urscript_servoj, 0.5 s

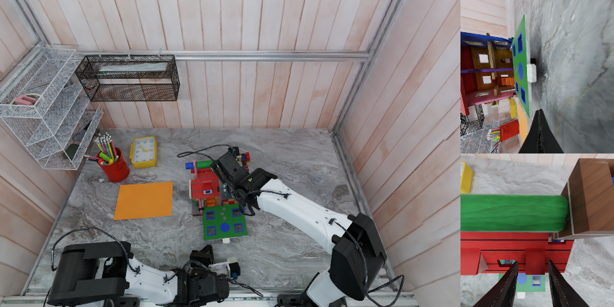R joints 45 89 73 -43 22 32, 317 -82 186, 61 7 -79, 10 -99 -1, 42. L joints -84 105 37 7 -57 26, 167 5 31, 87 -19 -46, -47 -3 -88, 2. Camera -124 -62 877, 64 -1 -77, -1 -100 0
servoj([0.7905, 1.5495, 1.2823, -0.7589, 0.3812, 0.5568]) # right
rq_move(140) # right
servoj([-1.4695, 1.8257, 0.6411, 0.1234, -1.0018, 0.4527]) # left
rq_move(250) # left

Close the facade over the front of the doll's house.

servoj([0.7891, 1.5541, 1.2563, -0.7493, 0.3812, 0.5574]) # right
rq_move(251) # left
